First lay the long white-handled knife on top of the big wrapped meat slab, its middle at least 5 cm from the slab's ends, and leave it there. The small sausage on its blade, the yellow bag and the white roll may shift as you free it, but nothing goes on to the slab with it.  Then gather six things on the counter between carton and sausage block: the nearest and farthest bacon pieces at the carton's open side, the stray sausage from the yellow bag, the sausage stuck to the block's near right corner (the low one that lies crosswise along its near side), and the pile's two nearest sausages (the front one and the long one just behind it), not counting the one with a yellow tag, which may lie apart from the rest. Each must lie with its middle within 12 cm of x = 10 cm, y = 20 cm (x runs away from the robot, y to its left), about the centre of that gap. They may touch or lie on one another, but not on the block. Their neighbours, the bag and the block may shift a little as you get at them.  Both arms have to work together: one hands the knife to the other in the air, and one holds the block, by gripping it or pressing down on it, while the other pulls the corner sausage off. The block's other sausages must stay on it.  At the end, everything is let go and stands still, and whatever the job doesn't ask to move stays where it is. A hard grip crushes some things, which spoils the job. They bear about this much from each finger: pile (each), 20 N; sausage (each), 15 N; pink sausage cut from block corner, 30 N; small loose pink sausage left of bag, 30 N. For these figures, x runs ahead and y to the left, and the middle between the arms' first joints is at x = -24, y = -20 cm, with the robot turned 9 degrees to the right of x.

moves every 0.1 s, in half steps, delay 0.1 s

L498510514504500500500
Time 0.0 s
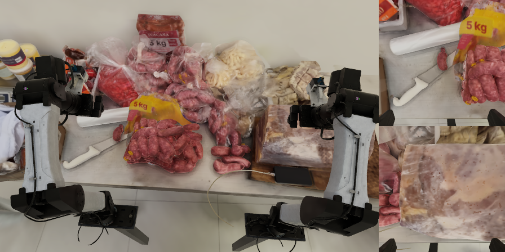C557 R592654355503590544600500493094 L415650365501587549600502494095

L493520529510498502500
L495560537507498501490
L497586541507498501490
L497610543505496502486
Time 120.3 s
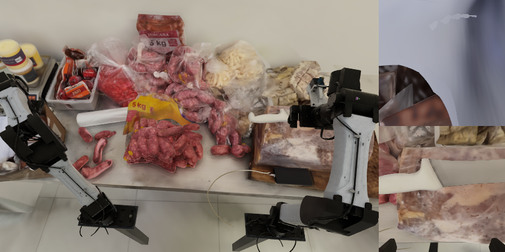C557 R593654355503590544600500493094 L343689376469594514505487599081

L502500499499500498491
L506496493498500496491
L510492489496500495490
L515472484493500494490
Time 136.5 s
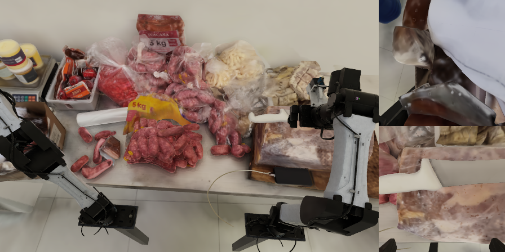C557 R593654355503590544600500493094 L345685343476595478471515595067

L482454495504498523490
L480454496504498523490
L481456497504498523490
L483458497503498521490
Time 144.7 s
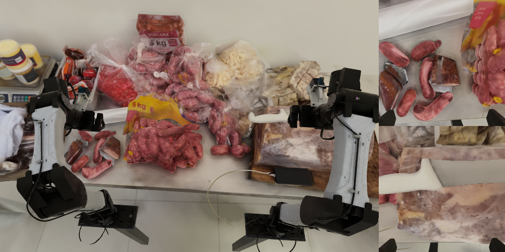C557 R593654355503590544600500493094 L408677364506594533600495494093

L491478500507492510500
L492476501507496510500
L493476503508498512500
L493478503509500509500
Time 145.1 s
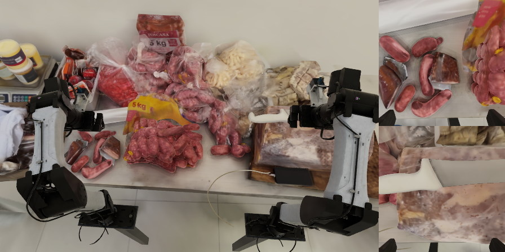C557 R593654355503590544600500493094 L407676364504594534600497496093

L495484502507500506500
L495492504
L496498506
L498500505
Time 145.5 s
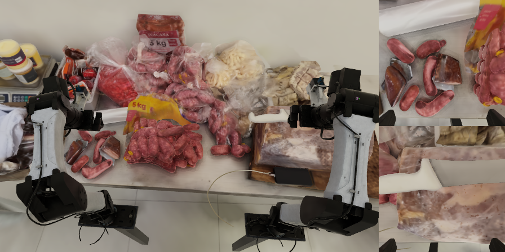C557 R593654355503590544600500493094 L407674363502593536600500496093

L498500505
L497502503
L499502503
hold
hold
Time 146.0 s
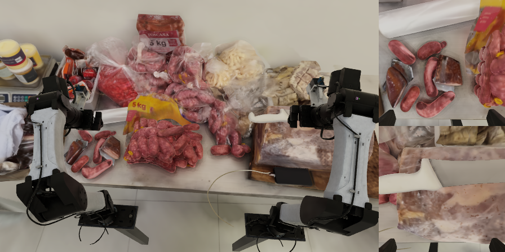C557 R593654355503590544600500493094 L407674364501593537600500496093

hold
hold
hold
hold
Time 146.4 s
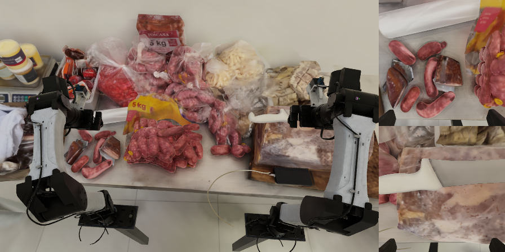C557 R593654355503590544600500493094 L407674364501593537600500496093

hold
hold
hold
hold
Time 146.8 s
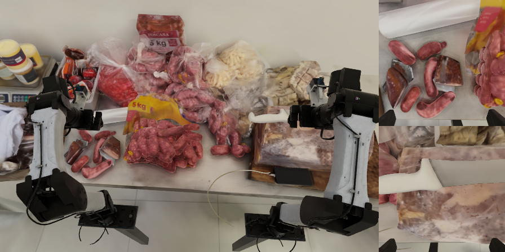C557 R593654355503590544600500493094 L407674364502593537600500496093

hold
hold
hold
hold
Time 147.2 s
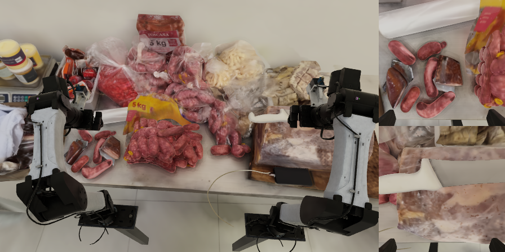C557 R593654355503590544600500493094 L407674364502593537600500496093

done
